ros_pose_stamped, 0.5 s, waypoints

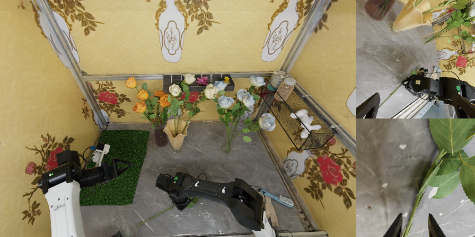R 184 50 34, 1 -1 -100, -80 -60 -1, 33. L 240 272 302, 49 -72 -49, -14 -62 77, 94. Camera -50 62 877, 70 -2 -72, -3 -100 0
right_pose: {position: {x: 0.1841, y: 0.0498, z: 0.0344}, orientation: {x: 0.896, y: -0.444, z: 0.009, w: 0.002}}
right_gripper: {position: 0.0333}
left_pose: {position: {x: 0.2404, y: 0.2717, z: 0.3022}, orientation: {x: 0.861, y: 0.050, z: 0.262, w: 0.432}}
left_gripper: {position: 0.0941}

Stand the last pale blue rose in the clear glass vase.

right_pose: {position: {x: 0.1866, y: 0.0449, z: 0.0258}, orientation: {x: 0.894, y: -0.448, z: 0.007, w: 0.013}}
right_gripper: {position: 0.0326}
left_pose: {position: {x: 0.2384, y: 0.2703, z: 0.3048}, orientation: {x: 0.860, y: 0.048, z: 0.261, w: 0.435}}
left_gripper: {position: 0.0944}
